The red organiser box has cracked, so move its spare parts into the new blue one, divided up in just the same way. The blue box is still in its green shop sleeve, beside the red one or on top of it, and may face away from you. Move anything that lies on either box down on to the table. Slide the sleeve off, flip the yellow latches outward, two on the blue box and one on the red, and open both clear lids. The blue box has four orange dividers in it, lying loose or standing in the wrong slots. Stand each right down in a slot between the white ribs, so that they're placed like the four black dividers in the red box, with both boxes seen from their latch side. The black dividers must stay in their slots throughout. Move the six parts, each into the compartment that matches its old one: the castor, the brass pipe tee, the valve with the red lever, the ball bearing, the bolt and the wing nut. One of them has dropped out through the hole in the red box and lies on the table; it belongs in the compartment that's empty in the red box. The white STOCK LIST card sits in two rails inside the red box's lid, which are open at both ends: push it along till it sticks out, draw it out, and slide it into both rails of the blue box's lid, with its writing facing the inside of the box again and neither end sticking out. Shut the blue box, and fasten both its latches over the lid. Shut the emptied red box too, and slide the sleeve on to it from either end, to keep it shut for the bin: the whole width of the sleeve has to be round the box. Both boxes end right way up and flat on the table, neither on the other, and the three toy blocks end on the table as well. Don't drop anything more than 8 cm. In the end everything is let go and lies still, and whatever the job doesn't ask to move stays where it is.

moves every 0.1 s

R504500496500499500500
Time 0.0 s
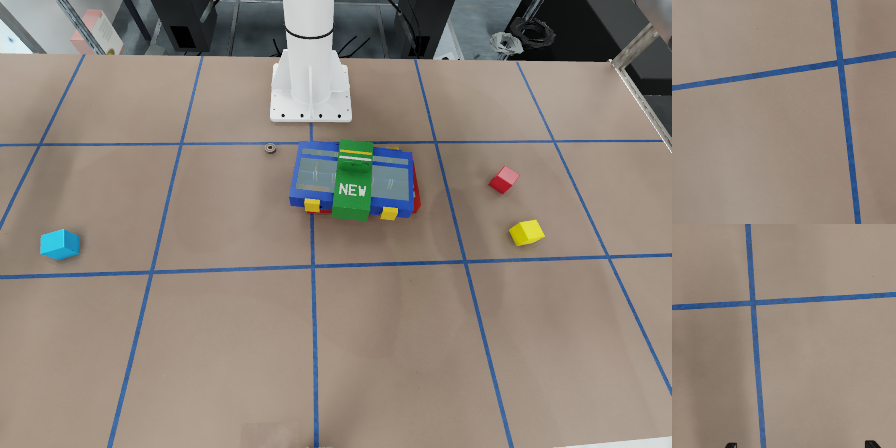C565 R286621326491600500400491501088 L715626347517598510402516511088

R516501485501495501500
R535502467502490502500
R562505447503483504500
R593508429504477505500
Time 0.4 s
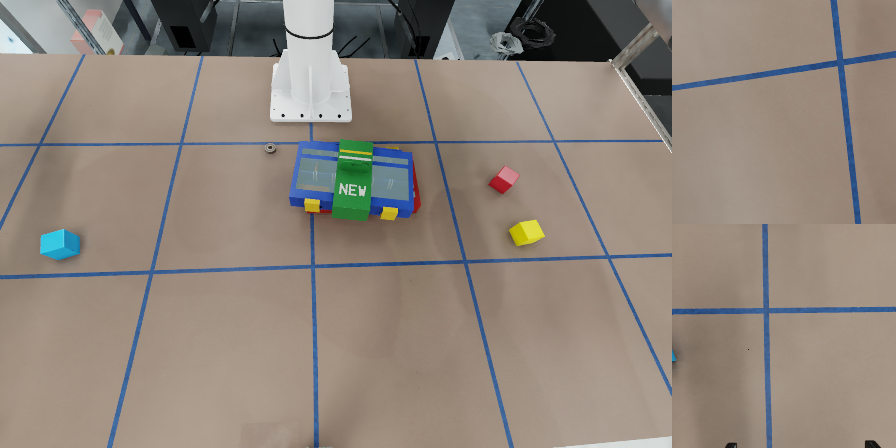C565 R294622319490599501401490494088 L715626347517598510402516511088

R581507440503480505500
R609511433503475505500
R641515430504470505500
R620513444503475504500
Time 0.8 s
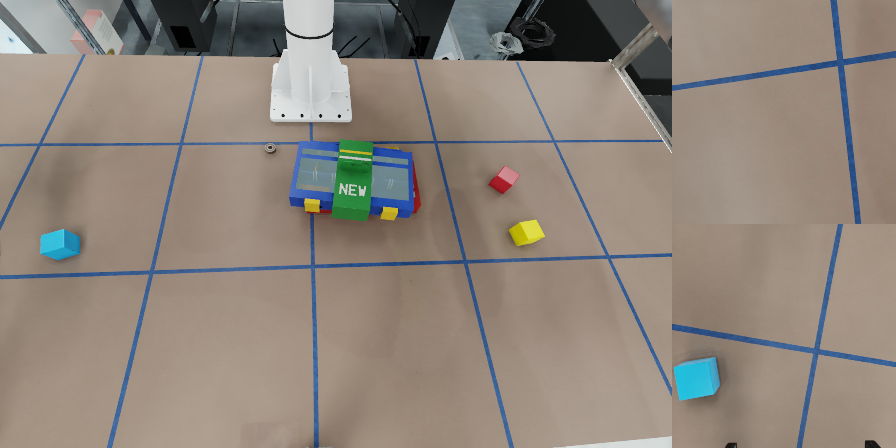C565 R319624303485599501405486474088 L715626347517598510402516511088

R592510460502481503500
R621514462503477502500
R666518464504471502500
R647516471503474502500
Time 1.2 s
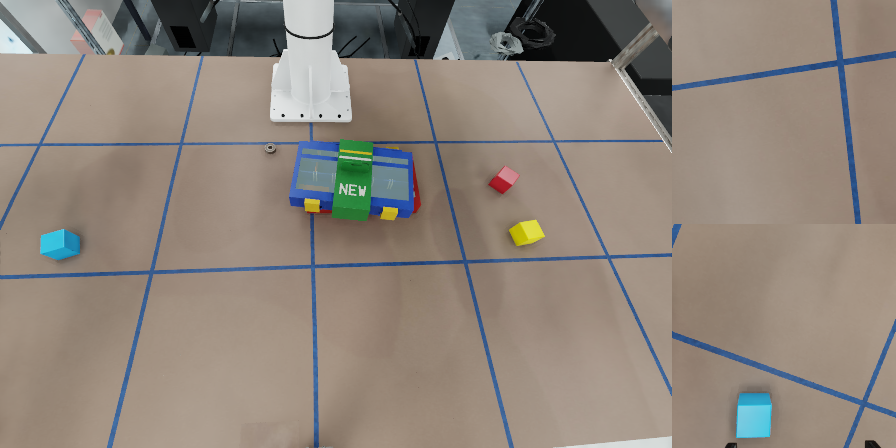C565 R348628292483599501412485455088 L715626347517598510402516511088

R616512480502480501500
R648514490503475501500
R613510496502481500500
R669512507503473500500
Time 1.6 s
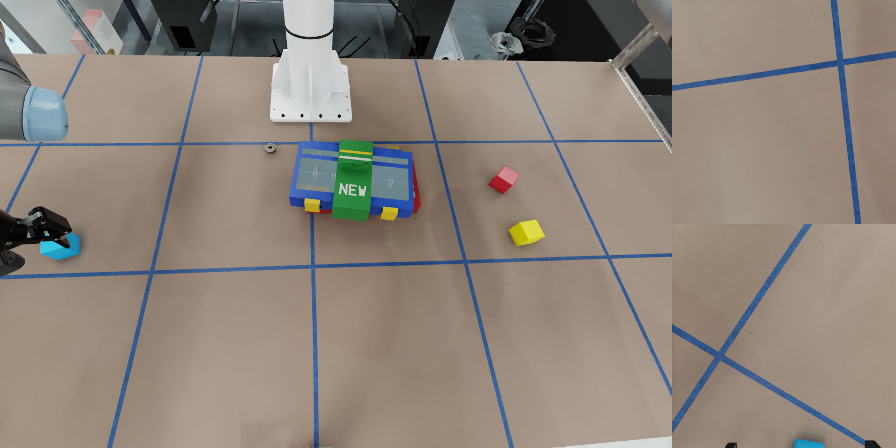C565 R380631289482598499422485439088 L715626347517598510402516511088

R636509509502479499500
R604507509502484499500
R644506524502478498500
R613504522502483499500
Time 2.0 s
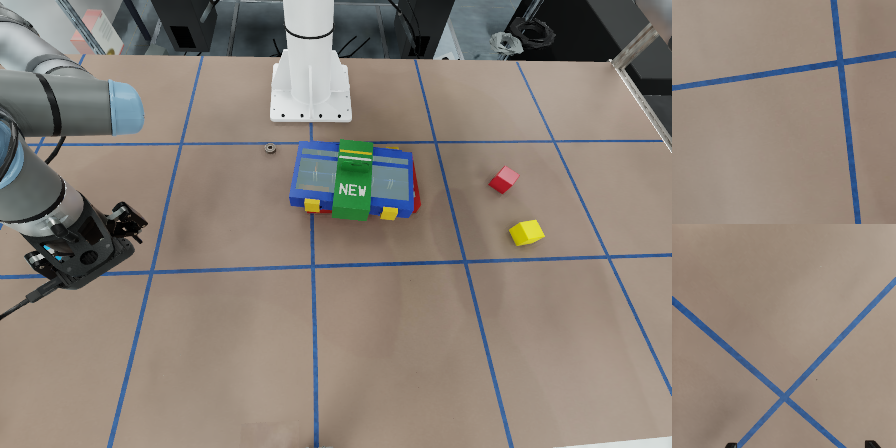C565 R412633291483599498434487426088 L715626347517598510402516511088

R667502544503474497500
R634500538502480498500
R601499532502485498500
R633494552502480496500
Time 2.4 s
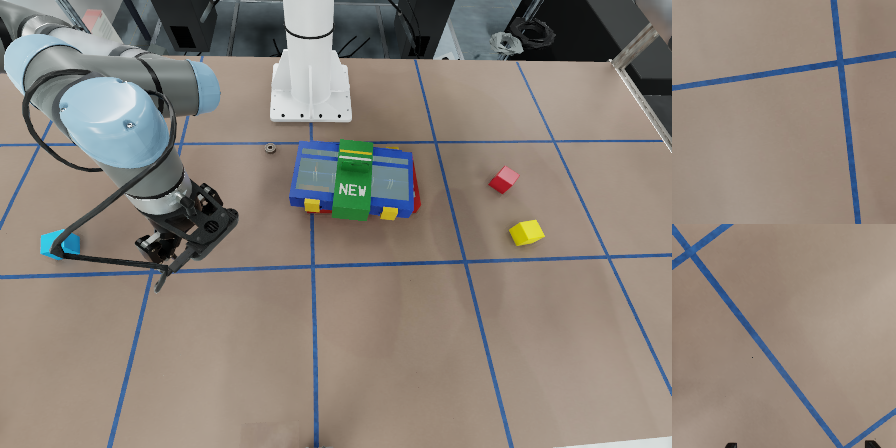C565 R444633300485599497447490416088 L715626347517598510402516511088

R603494543502484497500
R646487571503477495500
R616488558502482496500
R642480582503478494500
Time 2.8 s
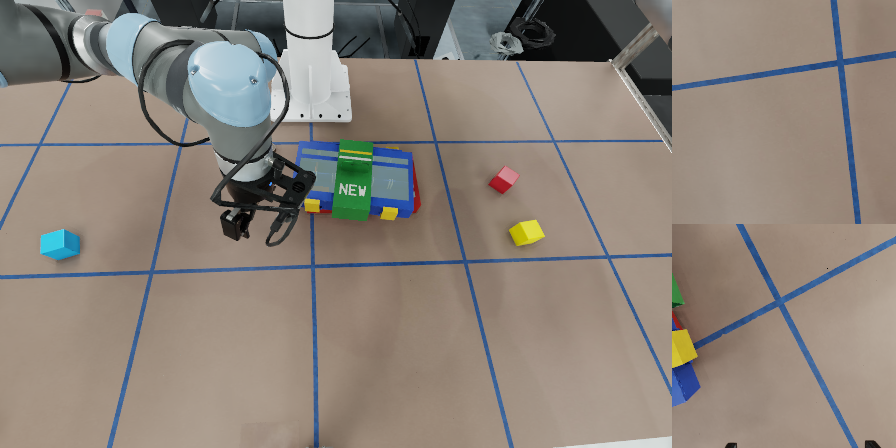C565 R474631313489599497461493408088 L715626347517598510402516511088

R608483565502483496500
R624475584503480494500
R593479565502485496500
R603472579502483494500
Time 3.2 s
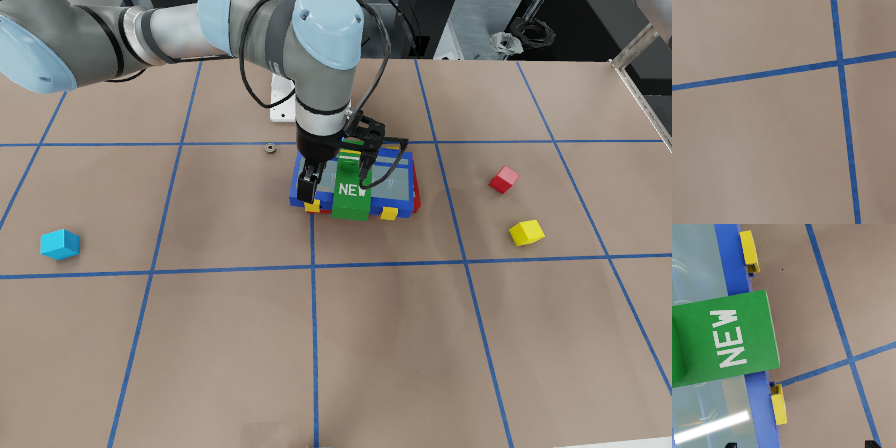C565 R501627330493600498475497403088 L715626347517598510402516511088

R601467583503483494500
R580473567502487495500
R572473564502488495500
R553478549502491496500
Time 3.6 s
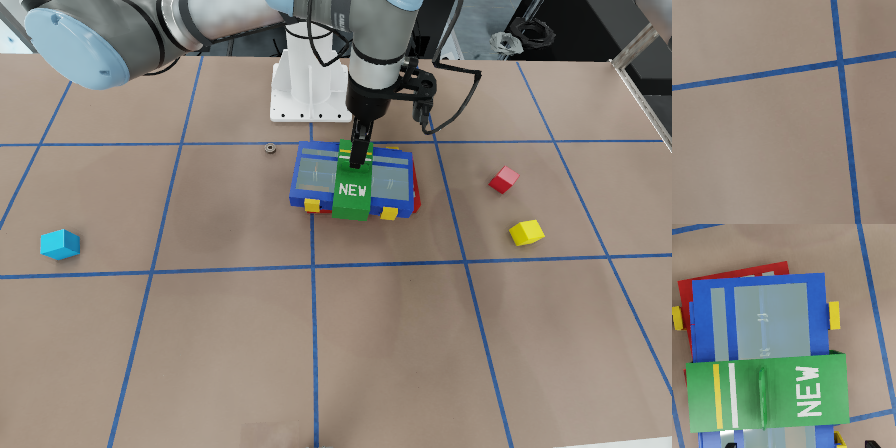C565 R522620347498600500487499401088 L715626347517598510402516511088

R536484534501494497500
R523489522501496498500
R512494512
R507497506
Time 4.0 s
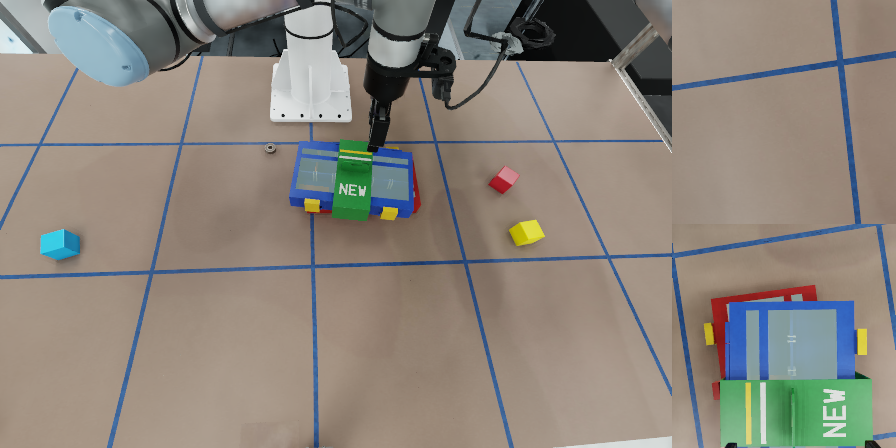C565 R528617354500600501491500400088 L715626347517598510402516511088

R503498503
R502499501
R501499501
hold
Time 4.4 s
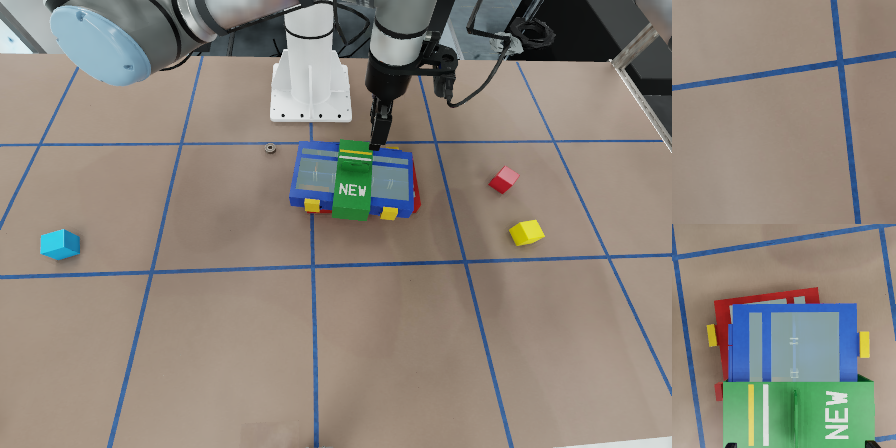C565 R529617355500600501491501400088 L715626347517598510402516511088

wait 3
R492519499500501508500
R476554500501501521500
R467570502502500528500
R470562502502500525500
R477543502502500518500
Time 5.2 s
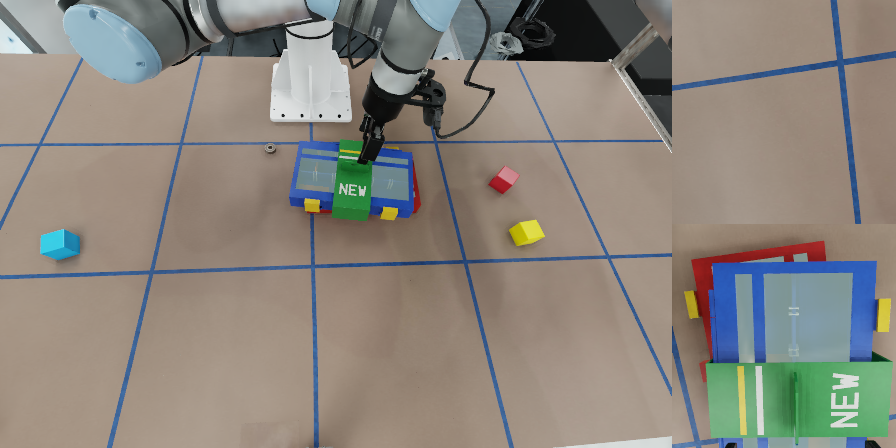C565 R523630355482598502491500400088 L715626347517598510402516511088

R486524502501500510500
R493512501501500505500
R497506501
R499503500
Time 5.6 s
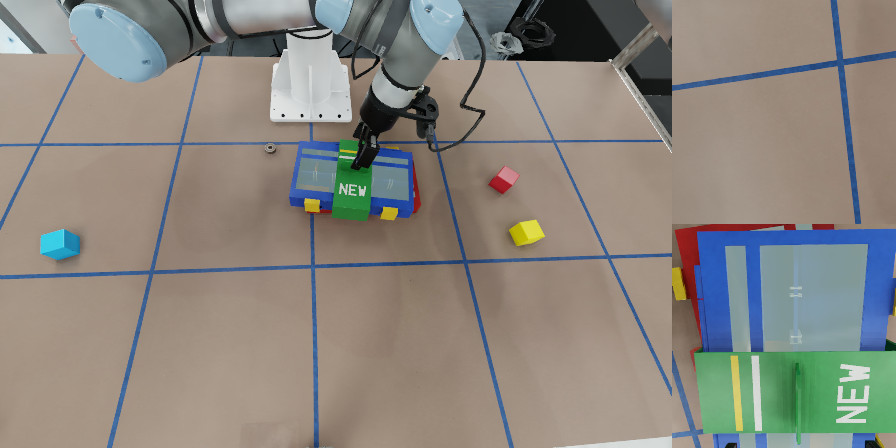C565 R520634355476597503491500400088 L715626347517598510402516511088

hold
hold
hold
hold
hold
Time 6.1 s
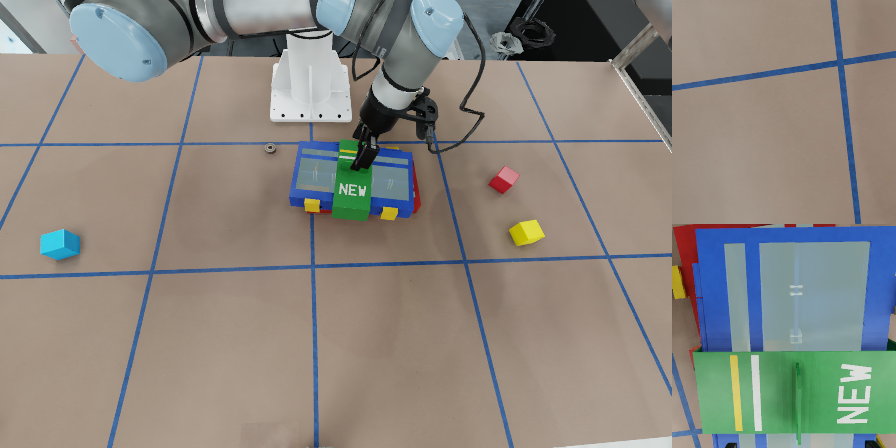C565 R520635355475597503491501400088 L715626347517598510402516511088

R503504499500500499460
R506509498500500499460
R509514497500500500460
R509516497
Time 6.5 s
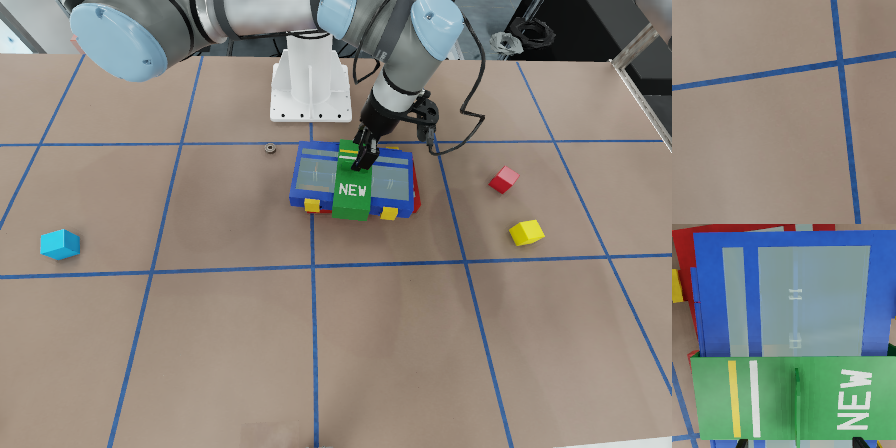C565 R522636355476597503491501400066 L715626347517598510402516511088

R506518499500500500460
R503520499499500500470
R499522500499500500481
R496523500499500500481
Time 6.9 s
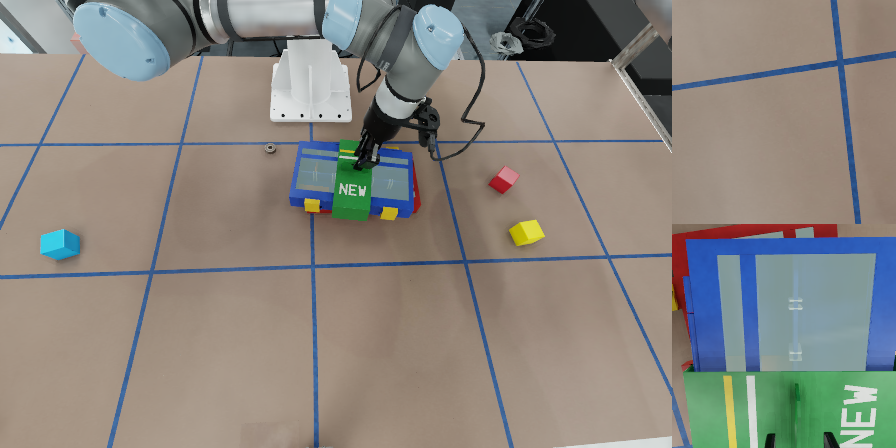C565 R523640354476597502491500400034 L715626347517598510402516511088

R493525500500500501491
R493523500
R494517500
R496512500
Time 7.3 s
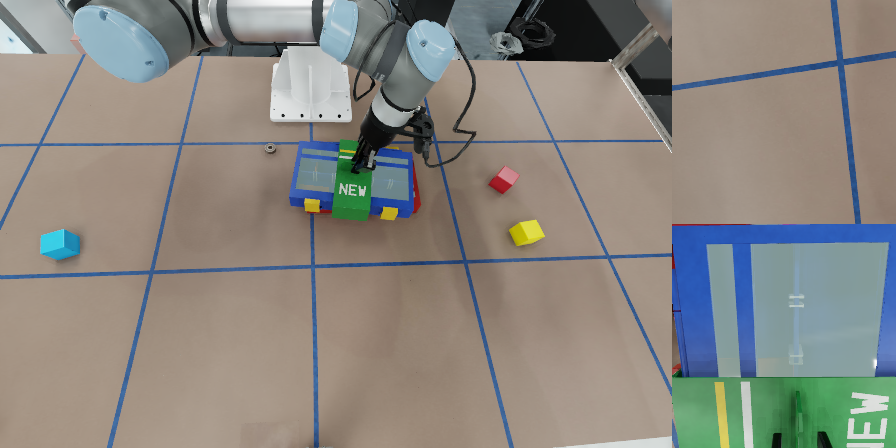C565 R522645354476597502491500400029 L715626347517598510402516511088

R497508500
R497505501
R497503501500501500472
R497501501500501500472
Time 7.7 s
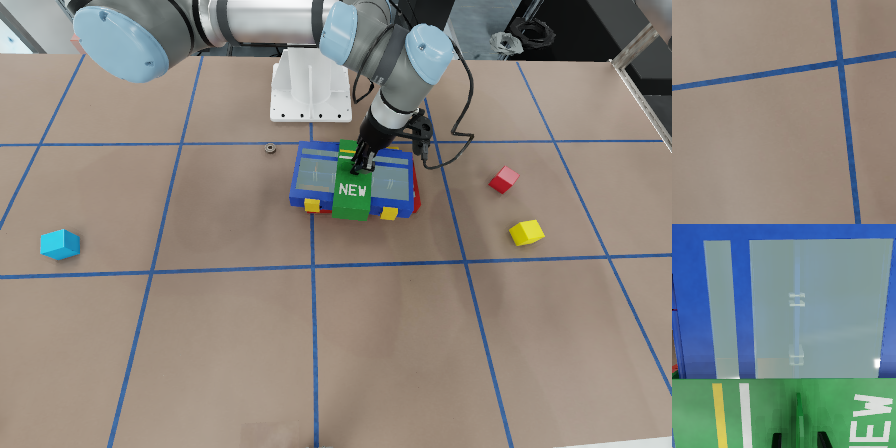C565 R522646354476597503491500400029 L715626347517598510402516511088

R498501500500501500472
hold
R499498500500500500485
R499496500
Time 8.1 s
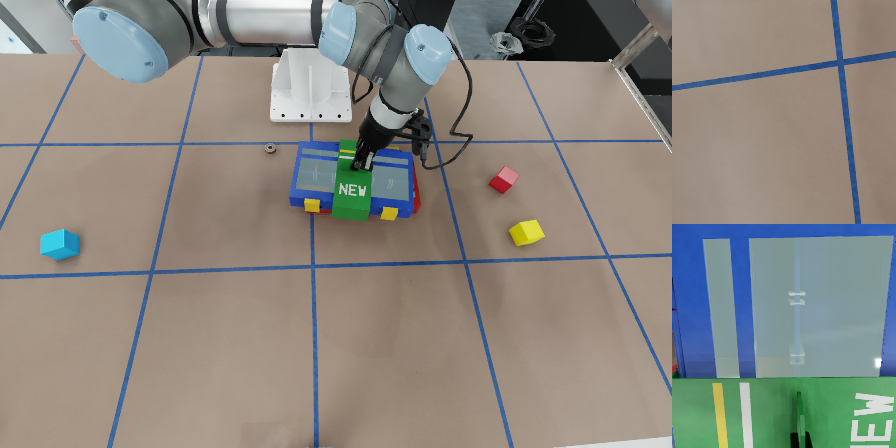C565 R522646355476597503490500400004 L715626347517598510402516511088

R499493500
R499491499
R500486499
R500482499
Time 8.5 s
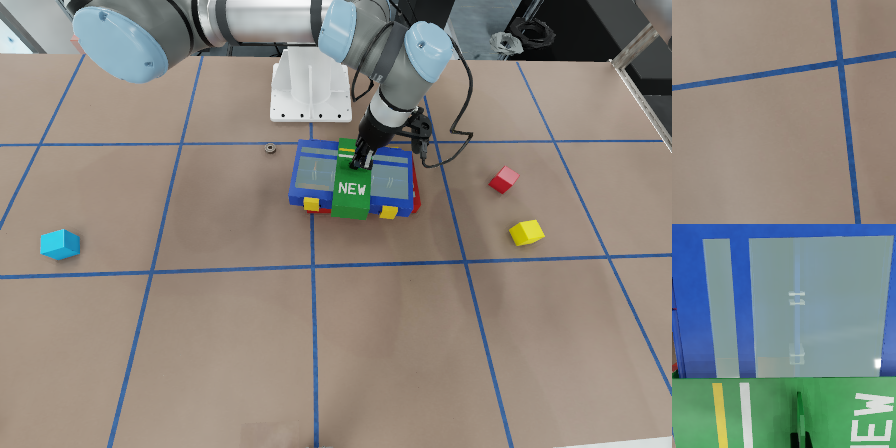C565 R521645355475597503490501400004 L715626347517598510402516511088

R500477498
R501473498
R502474498
R502479498
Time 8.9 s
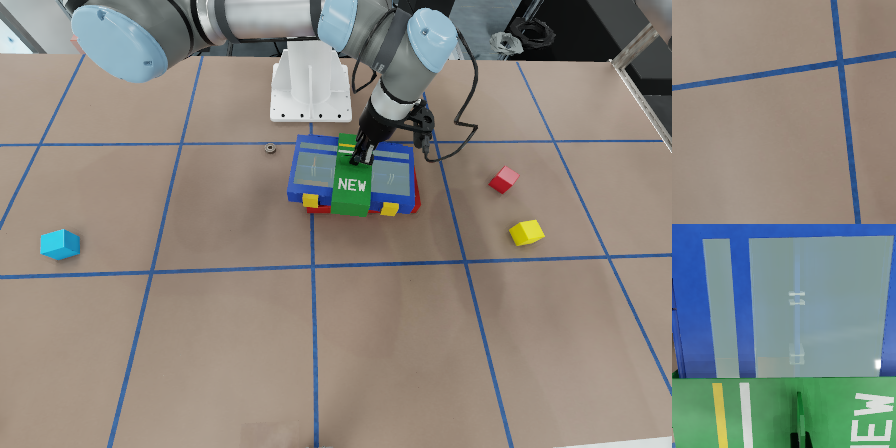C565 R521640355475597503490501400004 L715626347517598510402516511088

R502485498
R502490498
R502493499
R502495499
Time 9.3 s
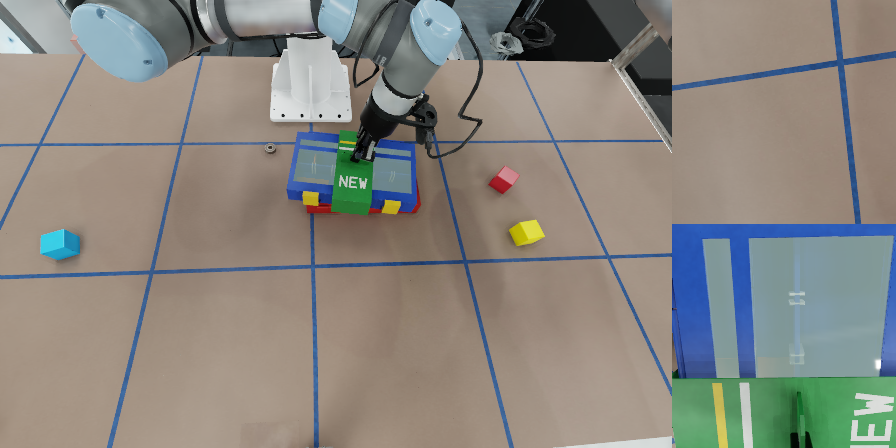C565 R521638355475597503490500400004 L715626347517598510402516511088

R501497499
hold
hold
hold
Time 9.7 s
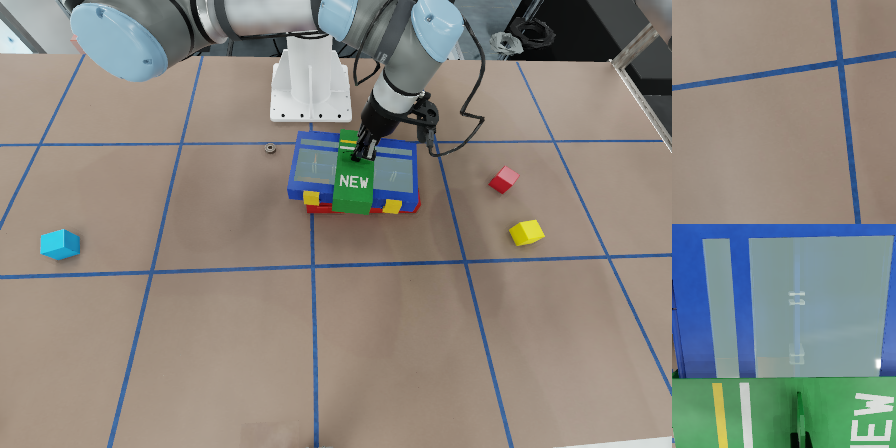C565 R521637354476597503490500400004 L715626347517598510402516511088

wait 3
R498502499500501500497
R491503497500505500497
R482505493499512499497
R469506489499520499497
R457507484498528498497
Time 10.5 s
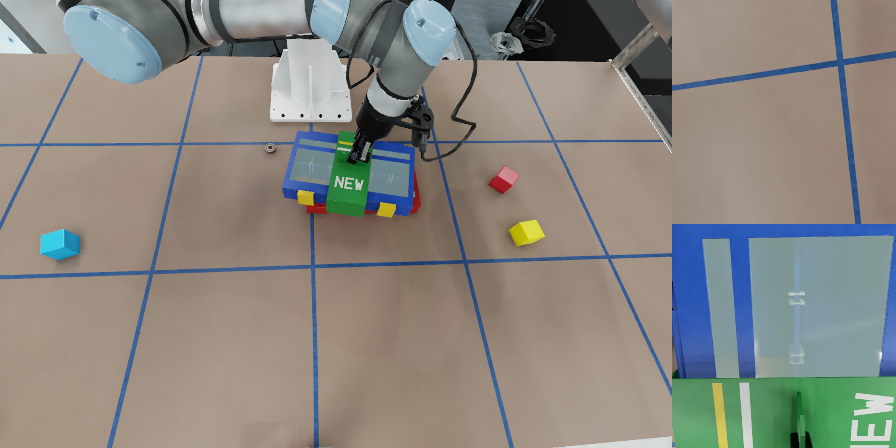C565 R518637353477597504482500402004 L715626347517598510402516511088

R445507481498535498497
R434506479498541498497
R425503479499547498497
R419500480499551498497
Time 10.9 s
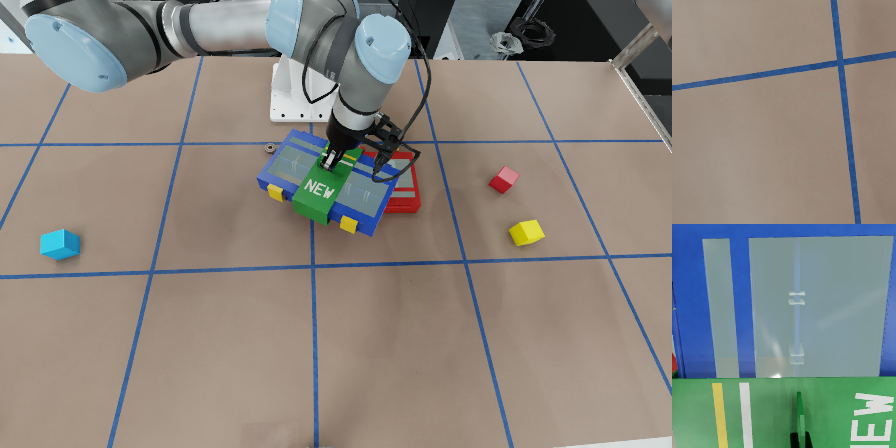C565 R504639348481598509452499412004 L715626347517598510402516511088

R414496483500554499497
R412492486500555499497
R411488490501556499497
R413485494502555500497
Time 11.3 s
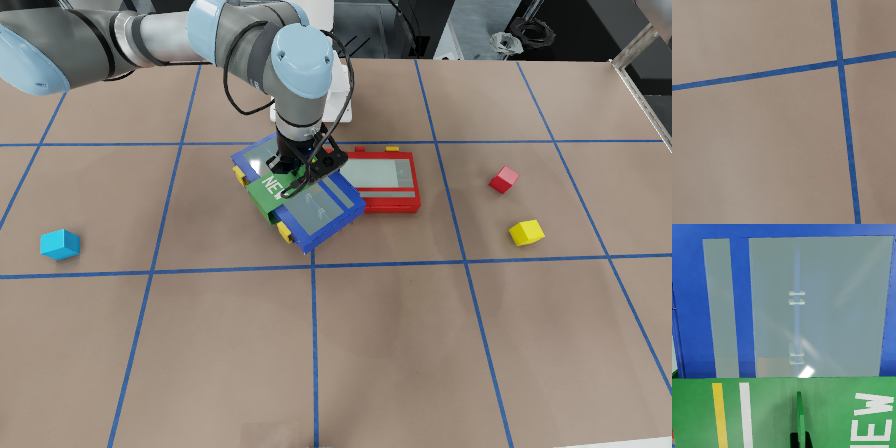C565 R483637344488598516418500442004 L715626347517598510402516511088

R417482497502552500497
R424480501503549500497
R432479503503544500497
R441480505503538501497
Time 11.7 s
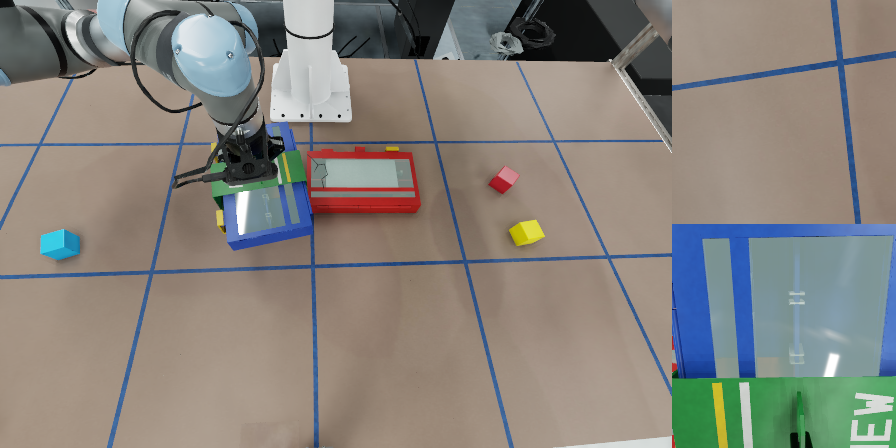C565 R465633344496598522402500480004 L715626347517598510402516511088

R453483506503531501497
R465487505503523501497
R477492504502515500497
R486495503501509500497
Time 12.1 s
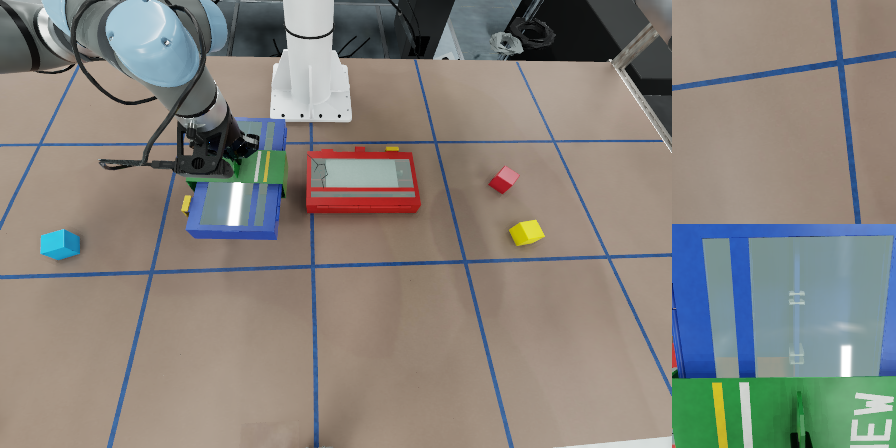C565 R456629345500597524400500501004 L715626347517598510402516511088

R492498502501505500497
R496499501
R498500501
hold
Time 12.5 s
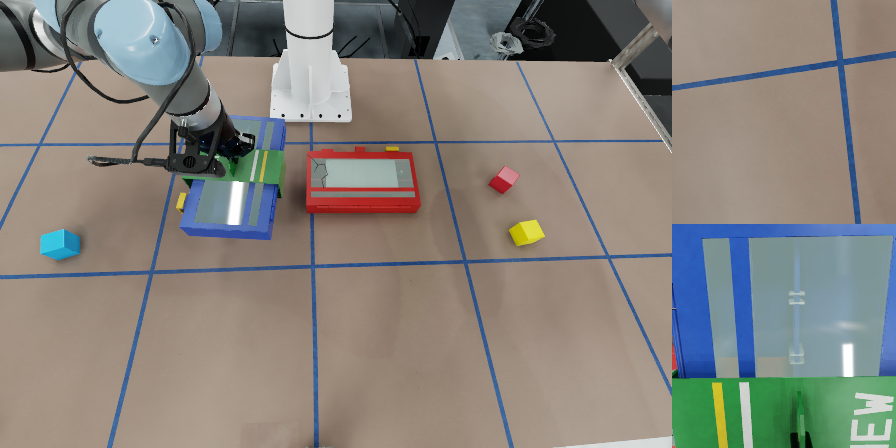C565 R455629345501597524400500504004 L715626347517598510402516511088

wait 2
R499500500
R498502499499502500497
R496505497499506501497
R493509496498511501497
R490513494497516502497
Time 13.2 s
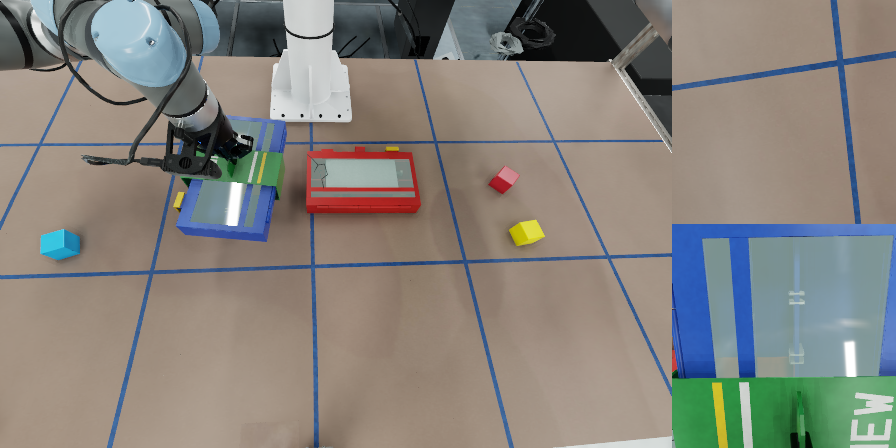C565 R454630345502597524400500509004 L715626347517598510402516511088

R487517493497521502497
R485519492496525502497
R482522492496529502497
R479523492496532502497
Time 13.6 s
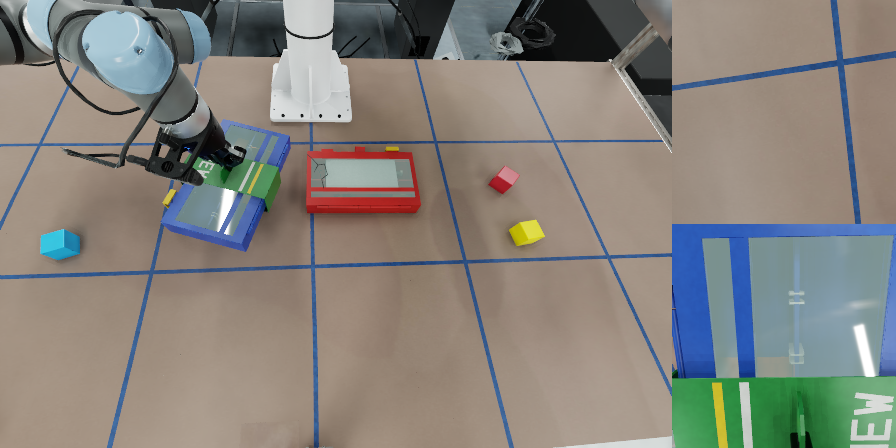C565 R450634343504598521404498528004 L715626347517598510402516511088

R477524492496535501497
R475525492497538501497
R474525493497540500497
R472524494497541500497
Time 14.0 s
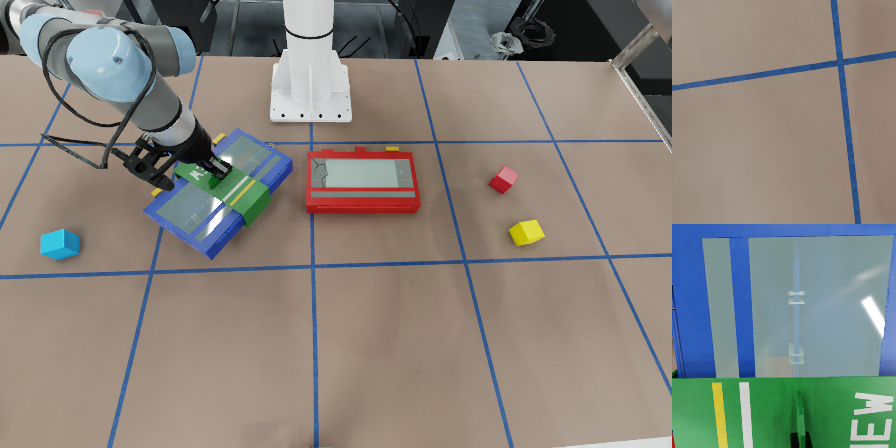C565 R444640342509598516417499556004 L715626347517598510402516511088

R471523495498542499497
R471521496498542498497
R471520497499542498497
R471518498500541497497
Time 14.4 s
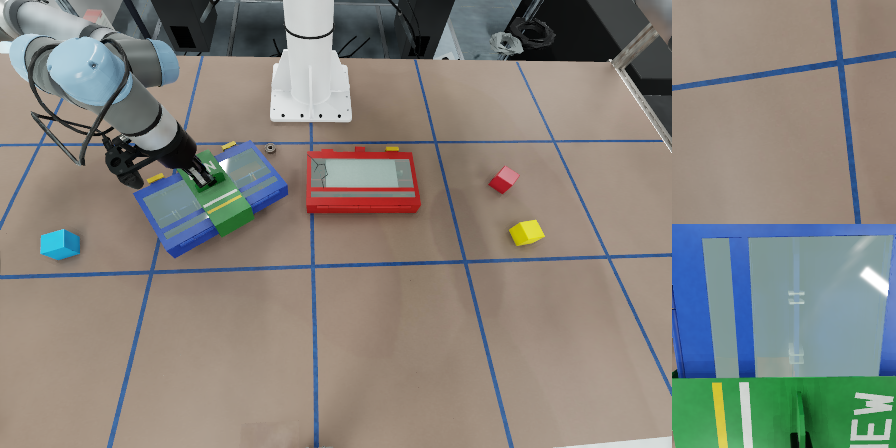C565 R437646340514598510442500581004 L715626347517598510402516511088

R472516499500539497497
R473513500501537496497
R475511501501535496497
R477509501501532496497
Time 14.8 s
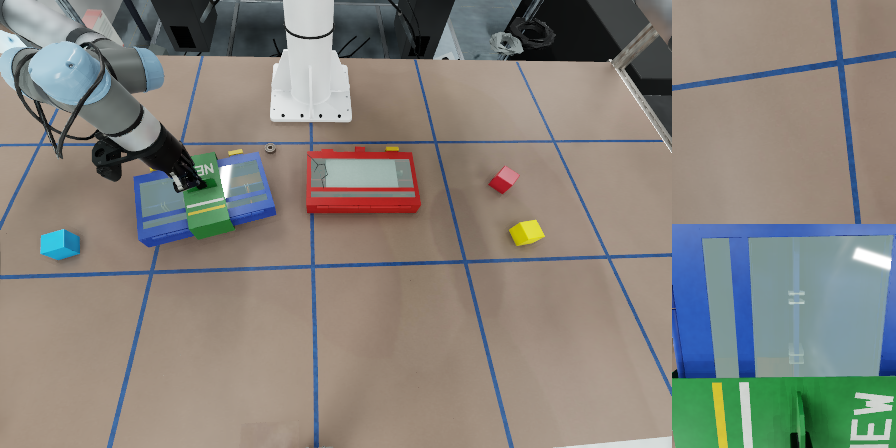C565 R430649340519598505470501595004 L715626347517598510402516511088

R479507501501528496497
R483505501501524496497
R486504501501519497497
R490502501501514498497
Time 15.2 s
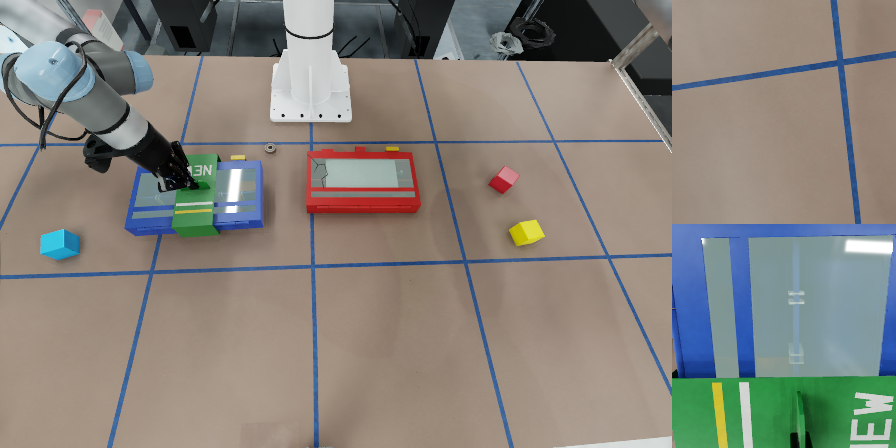C565 R426651341523597502491500600004 L715626347517598510402516511088

R494501501501509498497
R497501500500505499497
hold
hold
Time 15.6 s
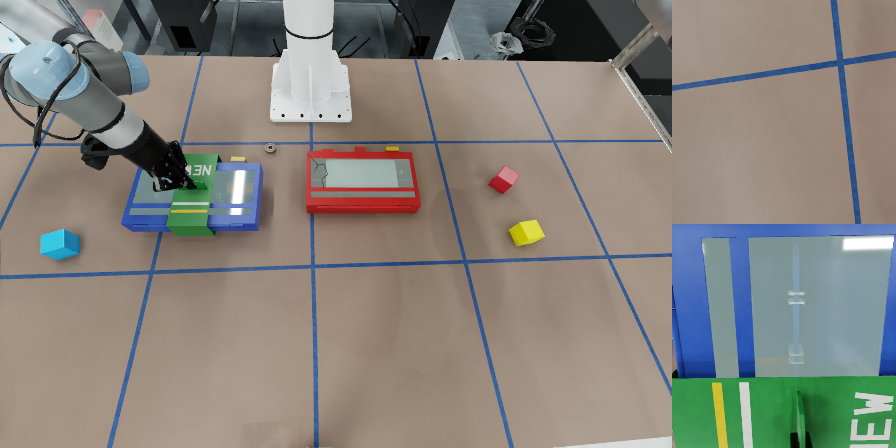C565 R424651341524597501497500600004 L715626347517598510402516511088

hold
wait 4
R501503501
R500506500
R500508500
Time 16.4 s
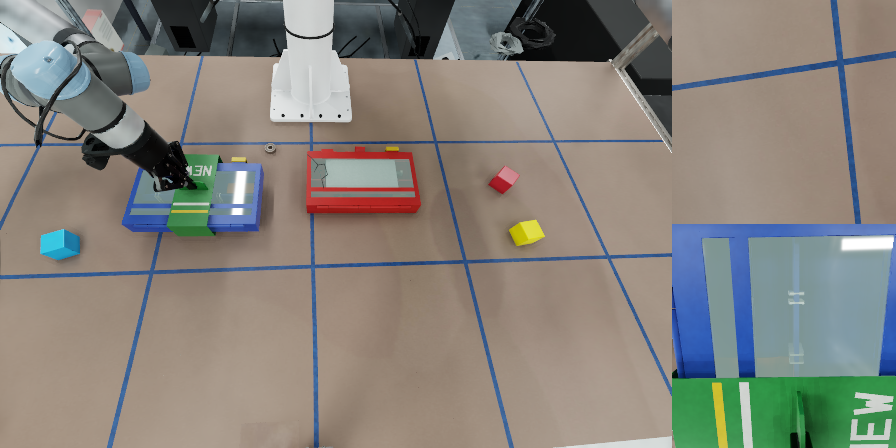C565 R425651341524597500497500600004 L715626347517598510402516511088

R500510500
R500510500
R500509500
R500508499
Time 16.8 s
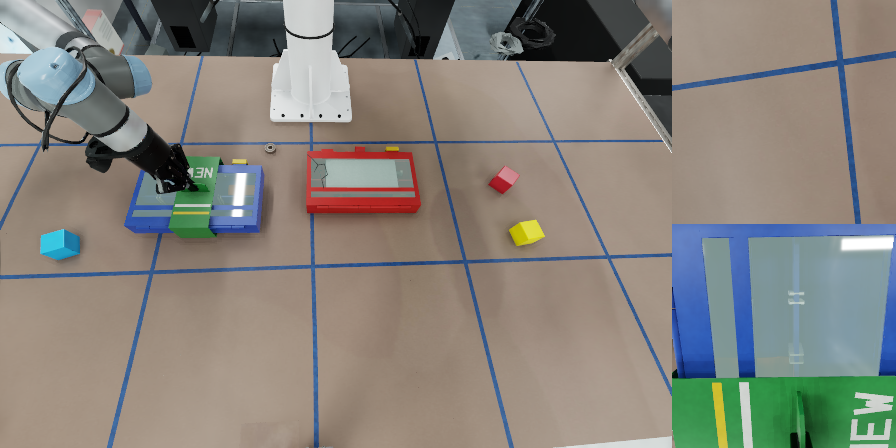C565 R425654341524597500497500600004 L715626347517598510402516511088

R500507499
R500507499
R500506499
R500506500
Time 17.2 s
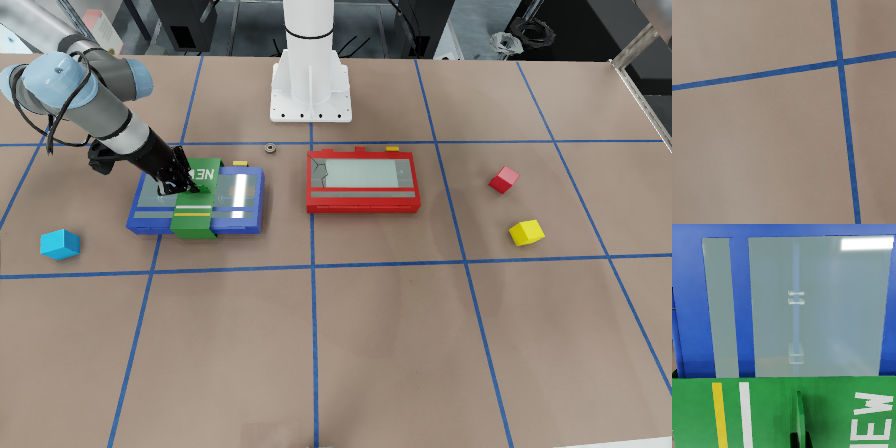C565 R425655341524597500497500600004 L715626347517598510402516511088

R500505500
R500505500
R500505500
R500505499
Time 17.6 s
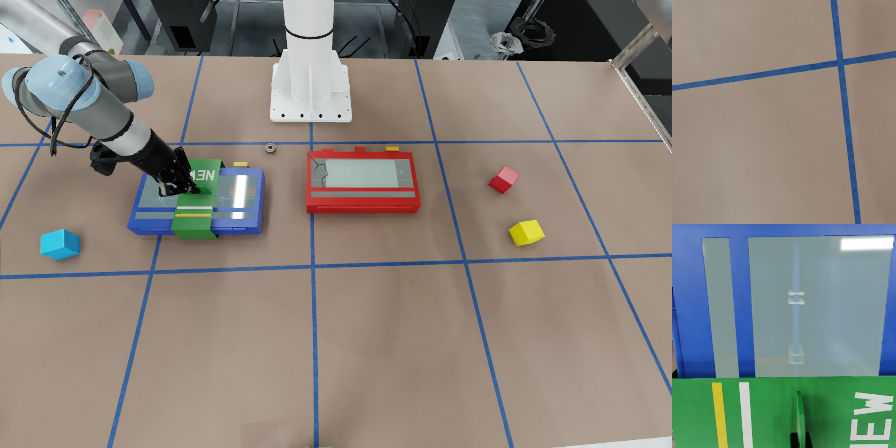C565 R425657341524597500497500600004 L715626347517598510402516511088

R500504499
R500504499
R500503499
R500504500
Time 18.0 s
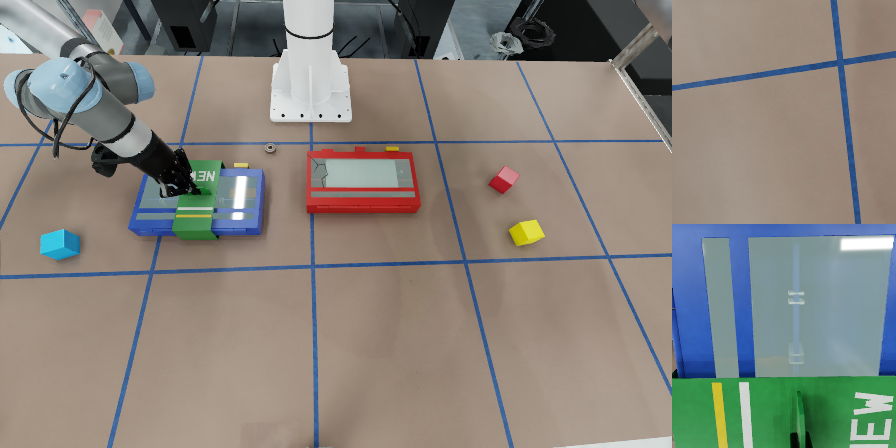C565 R425657341524597500497500600004 L715626347517598510402516511088

R500503500
R500503500
R500504500
R500503499
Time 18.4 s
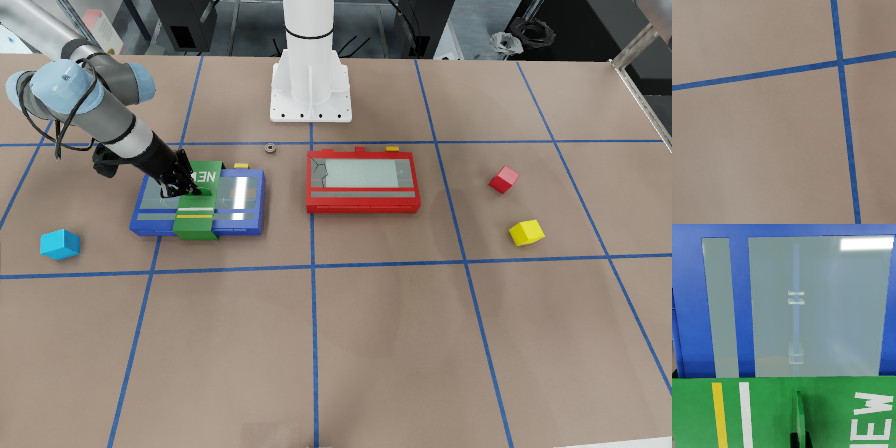C565 R425658341524597500497500600004 L715626347517598510402516511088

R500503499
hold
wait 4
L496500498
L485501491500500499500
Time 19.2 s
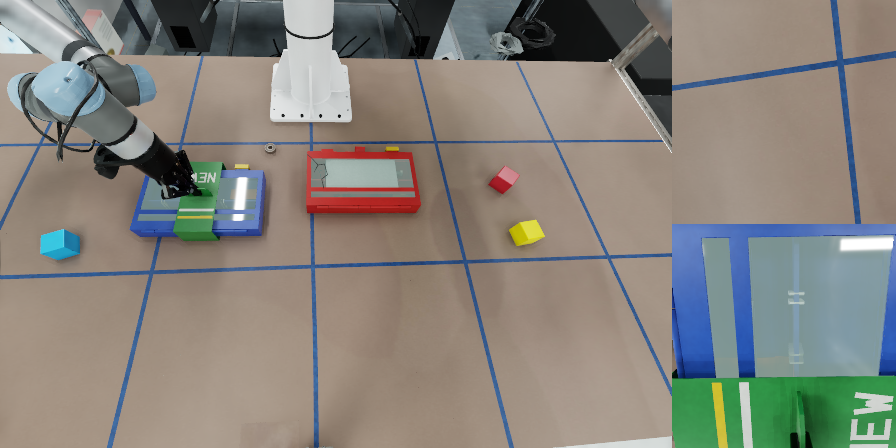C565 R425659341524597500497500600004 L715626347517598510402516511088

L467503482500500497500
L444506470500500496500
L418510461499501494500
L391514456499501494500
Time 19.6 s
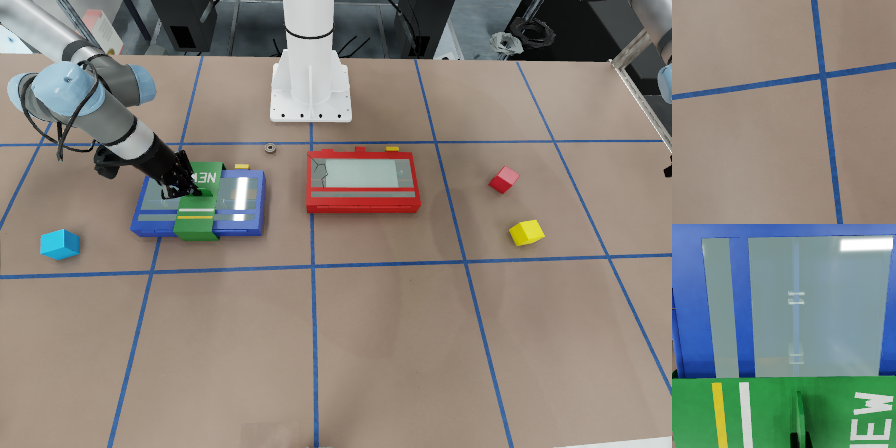C565 R425659341524597500497500600004 L703627341520597510402519511088

L364518456498501493500
L387515467498501495500
L368519472497501496500
L402514483497501497500
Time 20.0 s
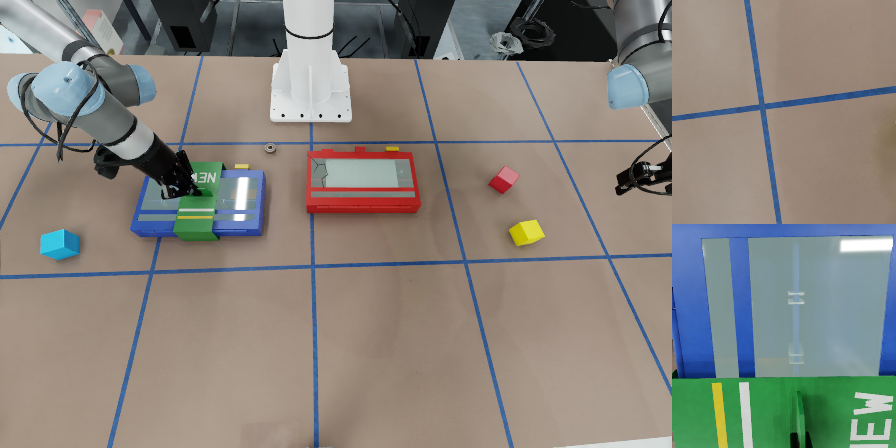C565 R425659341524597501497500600004 L674631331525596508404524511088

L376518488496501498500
L349521497495500499500
L373518500496500500500
L348519512495500501500
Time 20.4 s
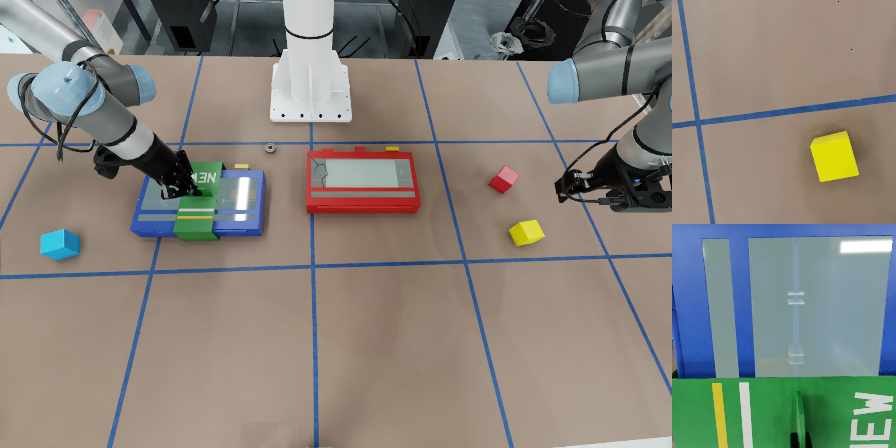C565 R425659341524597501497500600004 L644636329527596505404526510088

L387514513496500502500
L362515527495500503500
L395511523496500503500
L369511539496499505500
